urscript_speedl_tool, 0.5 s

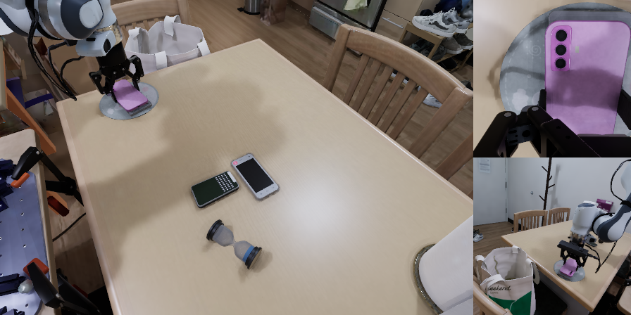R -337 512 658, -1 100 -1, 74 1 68, 72. Camera 533, 0 78 63, 100 1 0

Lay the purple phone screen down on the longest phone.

speedl(in_tool([0.002, 0.004, 0.001, -0.01, 0.00, 0.00]), a=5)
rq_move(163)
